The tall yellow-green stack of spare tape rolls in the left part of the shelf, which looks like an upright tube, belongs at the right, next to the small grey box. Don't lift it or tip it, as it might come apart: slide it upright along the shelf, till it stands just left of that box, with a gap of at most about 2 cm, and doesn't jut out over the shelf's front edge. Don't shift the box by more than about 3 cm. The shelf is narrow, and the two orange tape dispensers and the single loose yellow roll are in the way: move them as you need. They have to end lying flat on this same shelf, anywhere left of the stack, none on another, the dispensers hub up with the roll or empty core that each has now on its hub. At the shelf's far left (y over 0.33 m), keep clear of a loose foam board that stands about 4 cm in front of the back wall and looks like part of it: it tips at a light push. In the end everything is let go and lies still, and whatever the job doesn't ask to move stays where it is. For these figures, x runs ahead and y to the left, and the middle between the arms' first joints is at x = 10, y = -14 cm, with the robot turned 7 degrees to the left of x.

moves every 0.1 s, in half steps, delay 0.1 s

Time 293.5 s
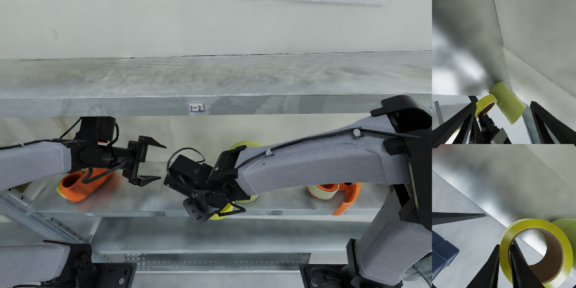C544 R486624318478591535578495562018 L454611345566562542518433572091

R447510560497468512490 L442520404473504492500
R451512561499468512490 L446514407474504490500
R456516550499472512490 L451506409478502489500
R457518540499474512490 L455498412481502488500
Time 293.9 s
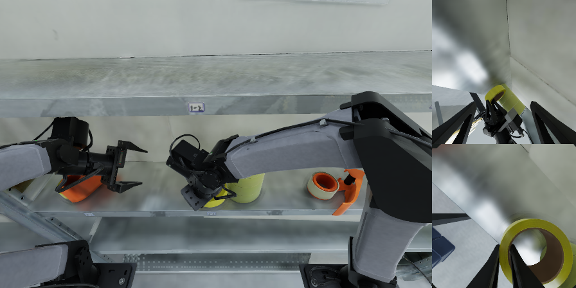C544 R484627328475592532572495569018 L441612339562565544515435574091

R460516524499480512490 L458488415484500485500
R462516516500484515490 L461484418486500483500
R466512511500488515490 L468482418487500482500
R469512508500490515490 L474482417487498480500
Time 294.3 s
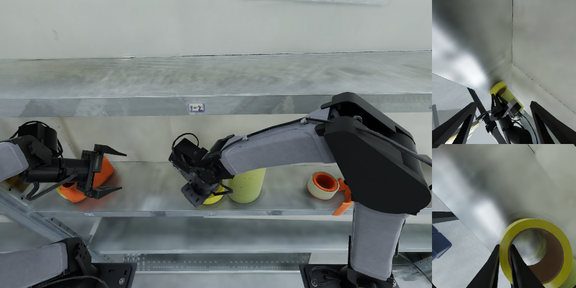C544 R482631330473591530568496573018 L427609335557565549512433574091

R476516505499492512490 L489484424486500477500
R480520503497494510490 L502488430485500473500
R485522502497494510490 L520490439486504471500
R487520500497494510490 L526488445487502471500
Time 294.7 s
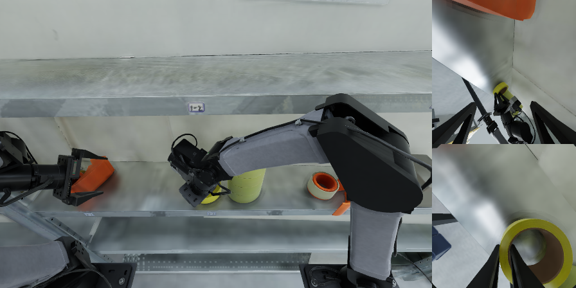C544 R480632331471591531567496574018 L418608330554566552511433573091

R490520499496494507490 L530486453487502471500
R493520496496494507490 L529484456487500471500
R493520496494494505523 L529484458488498469500
R495520494494494505523 L527486458488496469500
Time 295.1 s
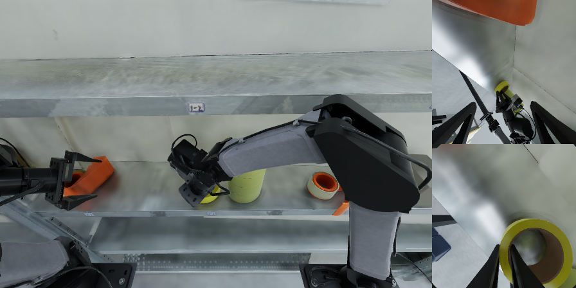C544 R479632332470590532567496574021 L416607328554566552512432573091

R498498491496494507519 L528484460488496469500
R504476487499494510500 L528484462489496468500
R511460482502496513500 L535484466489498468500
R512442481506496516500 L539486467487498467500
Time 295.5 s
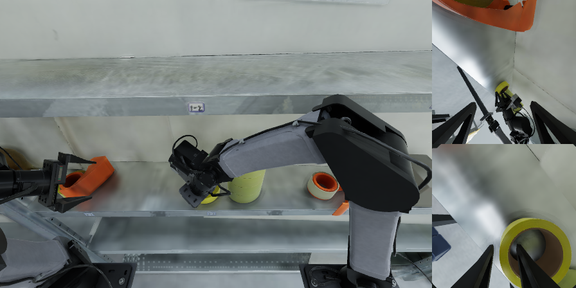C544 R481633331471590531567496574039 L413607326553566554511432573091

R504430485508496521500 L544486469487500467500
R498434487508496521500 L544486471487498467500
R500448485508496517500 L544486471488498469500
R502460486506496514500 L544486471488496469500
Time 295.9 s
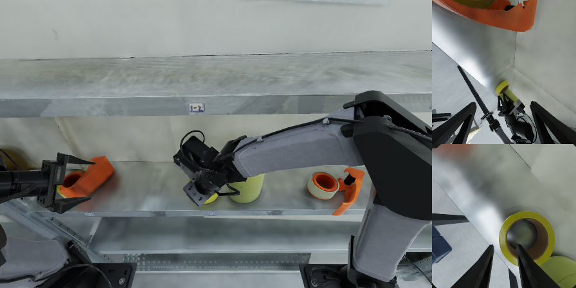C544 R483625329465587534567498574039 L414607326554565553511432572091

R504464487505496512500 L541488472488496469500
R501464490505496512500 L537490473487498473500
R499464489507496512500 L534496475488498478500
R501466488507496512500 L529500477487500482500
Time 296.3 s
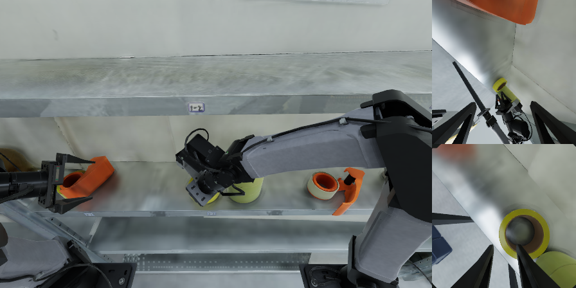C544 R484623329463586535567499574039 L416605325558561553505432573091

R502468486505496512500 L522502481489500486500
R497470489505496510500 L514502487490500491500
R492472491505496510500 L509502492495500496500
R492478491504496509500 L504502495
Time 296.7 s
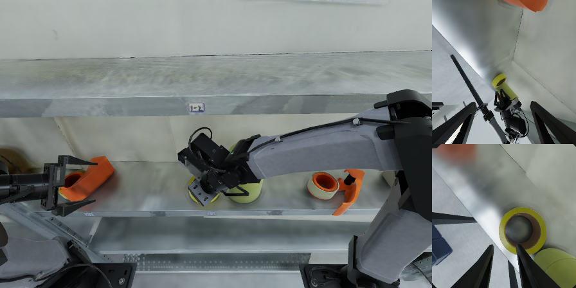C544 R485622328462585536567499574039 L419604323561560551501434576091

R492478491504496507500
R492478491504496507500
R492478491504496507500
R493482494504496507500
